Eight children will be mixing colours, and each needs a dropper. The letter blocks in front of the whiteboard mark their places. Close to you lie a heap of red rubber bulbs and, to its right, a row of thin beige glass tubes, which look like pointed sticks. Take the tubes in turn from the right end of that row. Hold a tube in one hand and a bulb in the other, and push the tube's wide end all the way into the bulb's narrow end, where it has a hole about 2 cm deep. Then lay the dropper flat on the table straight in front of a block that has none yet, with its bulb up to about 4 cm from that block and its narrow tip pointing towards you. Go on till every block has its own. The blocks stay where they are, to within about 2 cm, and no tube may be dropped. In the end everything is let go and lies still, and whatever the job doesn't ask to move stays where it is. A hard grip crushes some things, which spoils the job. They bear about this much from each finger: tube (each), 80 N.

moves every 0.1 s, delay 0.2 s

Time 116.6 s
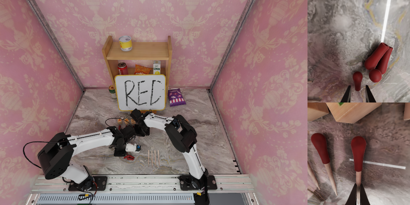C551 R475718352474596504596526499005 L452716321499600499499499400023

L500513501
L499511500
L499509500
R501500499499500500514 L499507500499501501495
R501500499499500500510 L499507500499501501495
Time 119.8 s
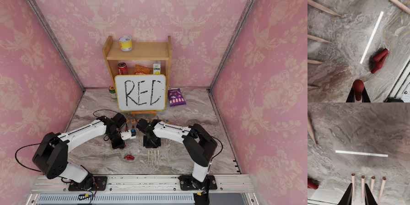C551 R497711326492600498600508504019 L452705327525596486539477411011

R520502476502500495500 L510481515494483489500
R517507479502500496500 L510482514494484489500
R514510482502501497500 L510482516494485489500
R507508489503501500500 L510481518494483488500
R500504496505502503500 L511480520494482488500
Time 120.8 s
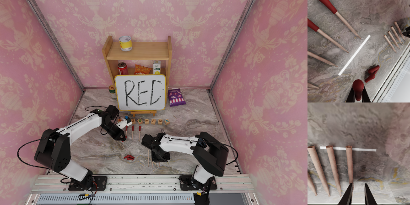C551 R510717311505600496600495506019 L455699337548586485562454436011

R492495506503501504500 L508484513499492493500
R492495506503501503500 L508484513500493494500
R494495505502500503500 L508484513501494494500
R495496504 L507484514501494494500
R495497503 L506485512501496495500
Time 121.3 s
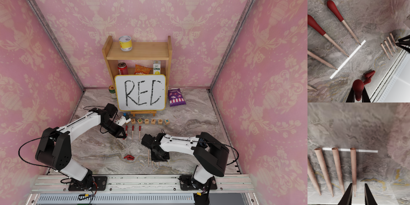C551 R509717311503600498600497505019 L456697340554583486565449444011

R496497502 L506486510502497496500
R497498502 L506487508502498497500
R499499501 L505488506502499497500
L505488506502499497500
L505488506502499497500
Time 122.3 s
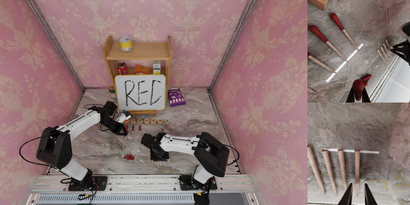C551 R508716312501600499600499505019 L457695343558581488565446447011

L500497500
L500497500
L500498500
hold
hold
hold
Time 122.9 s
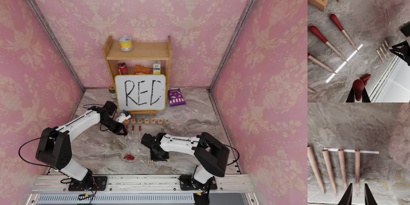C551 R508716312501600499600499506019 L458694343558581489565446447011

hold
R500504500 L500500500499498499500
R500508500 L500500500498496498500
R500510499 L500500500496491495500
R502513498 L500501499494487493500
R505515497 L500503498492484491500
R506516496498501497500 L502503499492483490500
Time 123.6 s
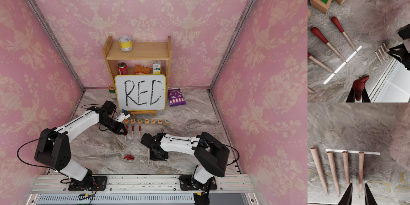C551 R507716313499600501600501506019 L457693343561578492567443452011

R506514496498501496500 L503502501493485491500
R507512496498500496500 L503501502495488493500
R507511496498501496495 L503500503497493495500
R508510496498501496495 L502502501498496497500
R508510496498501496494 L501503500
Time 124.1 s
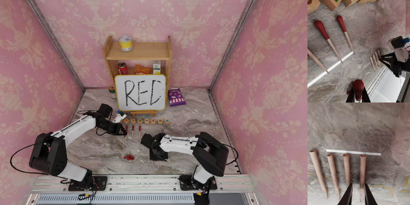C551 R506717313498600501600502506017 L458693343569572498568434469011

R507509496498501497495 L500504499
R504505498499500498495 L500504498
R503504498499500498495 L500504498
R503504498499500498495 L500502499
R503504498499500498495
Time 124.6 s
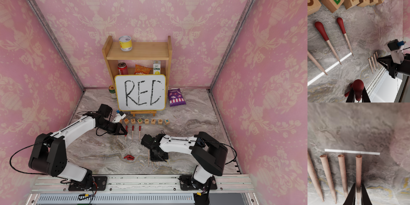C551 R507719313500600500600500506006 L458693343570571498568432471011

R504504498
R504504498
R504504498
R504503498499501498507
R504501498
R504493498 L503501501499498499500
R503485498 L507502502498496498500
R503475499498497504500 L517504503496490495500
R500465501497493510500 L526505505494486492500
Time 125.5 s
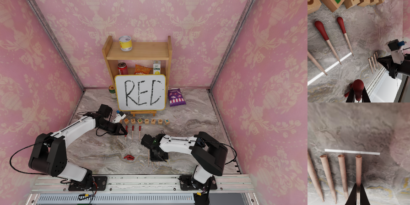C551 R508719312501600499600499506005 L458694344571571499568432472011

R493458506496488518500 L534504507493482490500
R490456509496485522500 L538500512493479488500
R486461513495482524500 L539498516494477487500
R484464516495480525500 L539497519494476486500
R481468519495479526500 L539496522495474487500
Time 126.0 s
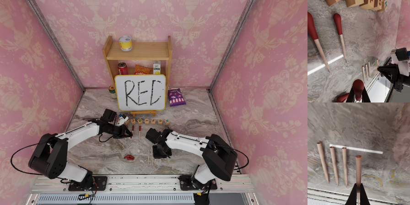C551 R509710315488599494598513513005 L468699342577564504564424494011

R478471521496479526500 L538496523495474487500
R480477513497482521500 L528497521497479490500
R480482511498484518500 L523499520497481492500
R480483510499486517500 L520499518498483493500
R480482513499488517500 L521501515499485494500
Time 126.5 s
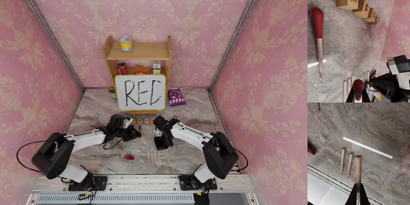C551 R506705323469594484590535527005 L480699345582555517553417514011

R482482514500490516500 L519503511499487495500
R485482509501492513500 L512502511500490497500
R485483508501494510500 L509501510501492498500
R485484508501496508500 L509501509502495500500
R485485510501498507500 L511503506502496500500
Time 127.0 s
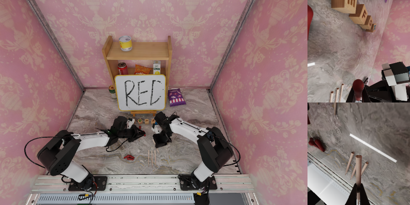C551 R503704326461589478583545534005 L486699347582551525546414523011

R486486510501498506500 L512504506502497501500
R487485510501498506500 L513502507503497500500
R488485510502498506500 L511499508503497500500
R490485507502499506500 L510496509504497499500
R492486504501499506500 L508495510504497499500
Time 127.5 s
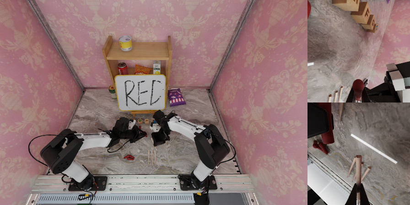C551 R501704329460589478582545535005 L488701346581553525547415525011

R492486504501499506500 L507495510504497499500
R492486504501499506500 L506496509504498500500
R492486504501499506500 L506496509504498500500
R493488503501499505500 L506496507504498500500
R495491501501499504500 L503498505
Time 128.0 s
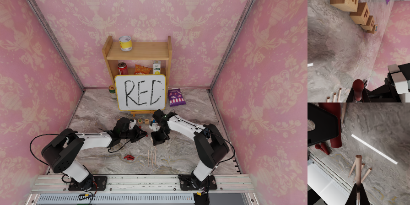C551 R500702330459588478581547535005 L489701347581552527546415524011

R498495500 L501499502
R499496500
R500497500
R500497501
R500497501
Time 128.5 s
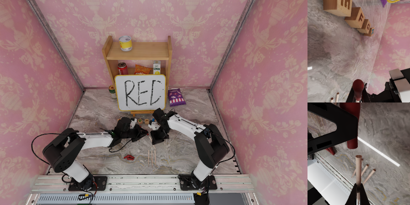C551 R498701330456587477579549535005 L490700349581551529546414523011

R500498501
hold
hold
hold
hold
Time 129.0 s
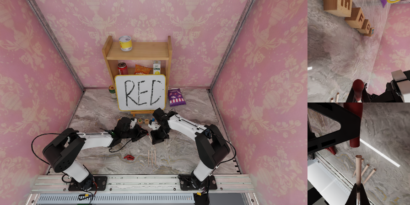C551 R498700330456587478579550536005 L490700349581551529546414523011

R499500503501498500490 L500500500499501500490
R497501505502496500495
R498501504502496500496
R499504502
R501507499 L500502498
R501508499 L500502498
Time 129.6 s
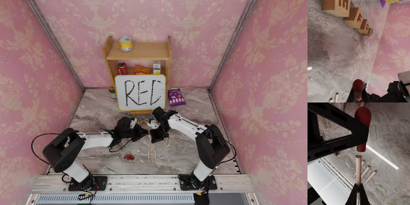C551 R497698331455587479577550540005 L491700349581551529546414522010

R501508499 L500502499
R501508499
R501507499
R501506499
R501503499
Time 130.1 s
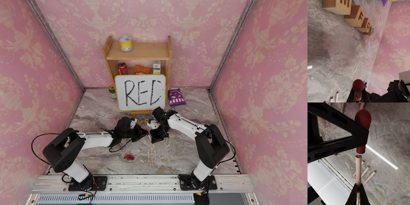C551 R498700331455587478577550540005 L491700348581551528546414523010

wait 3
R501501501
R500500501501499500496
R499500502
R498500502
R498500503
R497499504
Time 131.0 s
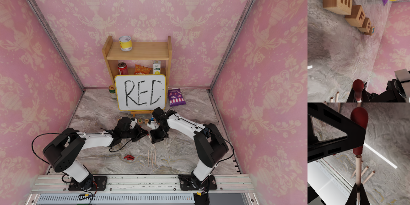C551 R498701331456587478577549540005 L491700348581551528546414523010

R496498506
R495497506
R496498506500501500496
R496498506
R496498506
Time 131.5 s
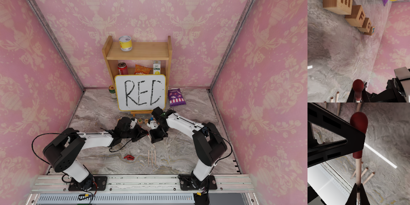C551 R497701332457587477578549540005 L491700348581551528546414523010

R496498506
R496498505
R496498506
R496498505
R497498504
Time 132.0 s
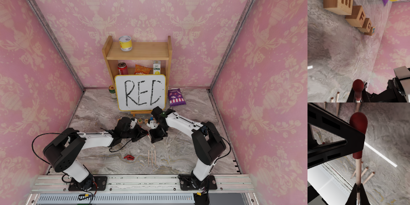C551 R497701332458587476578549540005 L490700348581552528547415523010

R497498504
R497498504
R498498504
R498499503
R498499502
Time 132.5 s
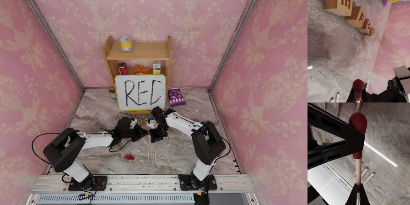C551 R497700332458587476578548539005 L490700349581551529546414523010

R498499502
R498499502
R499499502
R498499501
R499499501
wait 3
R499498500502497502496
R500497499504494503496
R500497499503494502496
R500497499503495502496
R501497496501497501496
R502496495
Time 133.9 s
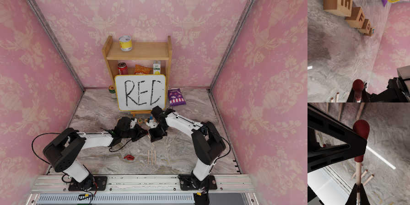C551 R496700334457588478577548543005 L490700349581551528546414523010

R501497496499499501496
R501498496498501500496
R501498496
R501498495
R501498496
R501498496
R502498496
R501498495
R501498495
R501498496
R502498496
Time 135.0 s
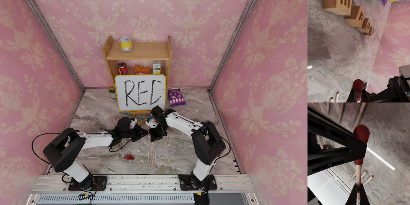C551 R496700334457588479577548543005 L491700348581551528546414523010

R502498496
R501498496
R500498497
R500498498 L498500501
R500499498 L498500501
R500499498 L498501501
R500499498 L498501501
L498502501
L498502501
L498502501
R498500502498501500496 L499502500
R497500505498502500496
R495501508497503499496
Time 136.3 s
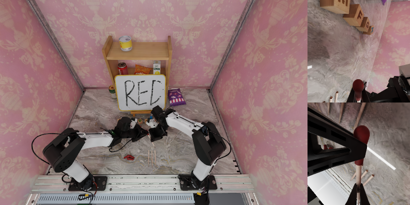C551 R496700334456587479577548542005 L491700348582551527546414522010

R493502510497503499496 L499502500
R492504512497503499496 L499504500
R491505513498503500496 L499504499
R492505513498503500496 L499504499
R493505512 L500503498
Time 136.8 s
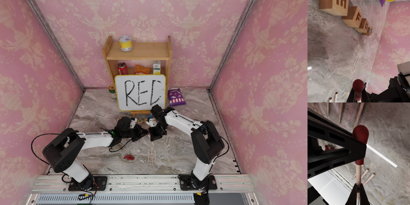C551 R496699334458587476579548538005 L491699349581550529546414522010

R493505511 L500503497
R493506511 L500502497
R494506511 L500502498
R494505511503501501496 L501502498
R496504510503501501496 L501501498
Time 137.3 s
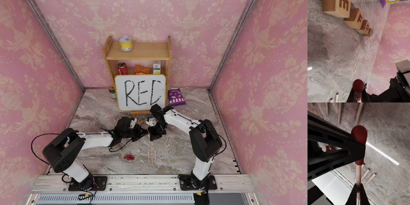C551 R495699335458587474580549535005 L490700349580551530546414523010

R498502508503501501496 L502500498
R499502506 L502499498
R499501505 L503499498
R500501504 L502499498
R500501503 L502499498
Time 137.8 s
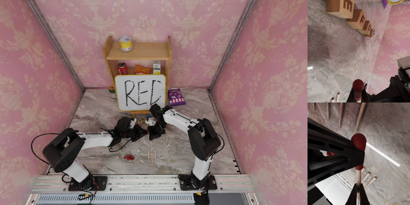C551 R494700336457587475579550535005 L490700349580552529547415523010

R500501503 L502499498
R501501502 L502499498
L502499498
L502499498
L501499498
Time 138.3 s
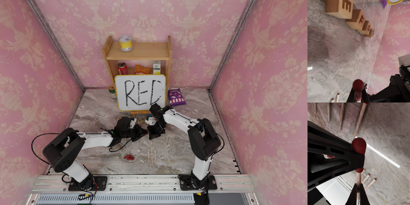C551 R494700337456587476579550535005 L490700349580551529546414523010

L501500498
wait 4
L501500499500500499514
L501500499500500499513
L501499499500500500511
R504501494497499498496 L498497507502497500500
R505502490496499497496 L496496511503495500500
R505501490496499497496 L497496511503495500500
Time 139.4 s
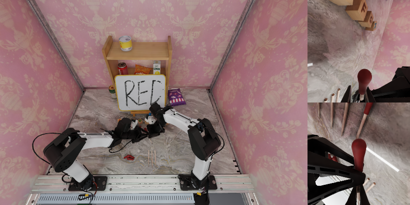C551 R493700340454587480578550537005 L491701346582551524546414523022

R505501491496500497496 L491492508503496500500
R504501492496500498496 L485488504502496500500
R500502497498502497496 L480485500505499503500
R497504502500505497496 L476483497507503506500
R492509512502512494496 L480487495510507510500
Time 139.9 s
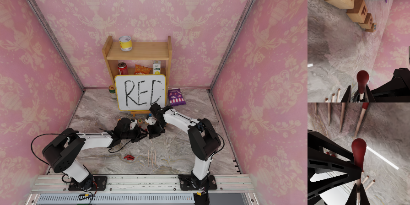C551 R494700338456587478579549536005 L489700346581551527546415523022

R488514520503518491496 L482493493511510513500
R484519524505522490496 L486497491512513515500
R483522527506524489496 L488494493513514515500
R485525527507526489496 L490493494514515515500
R486526528507527489496 L490493494515515515500
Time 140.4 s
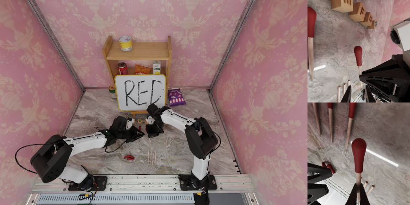C551 R491705343463592487589539523005 L483698343577560523560420508022

R489527524507524491496 L491495492515516515500
R490526522506520493496 L491497491515516515500
R492522518506513496496 L493497490515517515500
R493519515505509498496 L495497490515518515500
R493512510504505500496 L496496490515519514495
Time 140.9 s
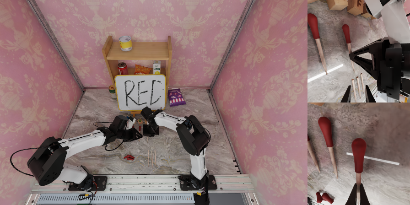C551 R489715349474597498597526502005 L480699340569570518572432485022

R494507507503503501496 L496496491515519514495
R495505504502502501496 L496497491514519514495
R496505502 L496498491514520514500
R497505501 L496499491513520514500
R497505501 L495501491513521514500
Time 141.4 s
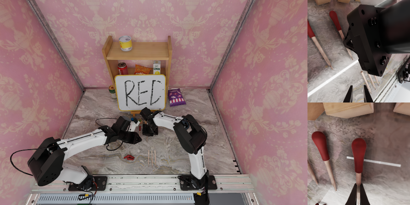C551 R488717351474597501597526500005 L479699335561578513575448459016

R498505500 L495502491512521515500
R499504499 L495504491511522515500
R500503498 L495504491511522515495
R501503498 L494504490510522515495
R502503498 L494504490510523514500
